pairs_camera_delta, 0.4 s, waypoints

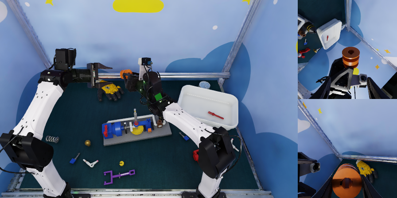R -90 -110 780, -61 -55 57, 72 -8 69, 44. L -174 -104 753, 83 -7 55, 0 -99 -13, 59. Camera 883, 0 -64 -77

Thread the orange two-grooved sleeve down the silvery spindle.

R: position x=-2 y=+2 z=+4 rotation rx=-0.6 ry=+0.3 rz=-0.4 grip=-44 | L: position x=+15 y=-8 z=+11 rotation rx=-2.1 ry=-0.3 rz=-2.2 grip=+1
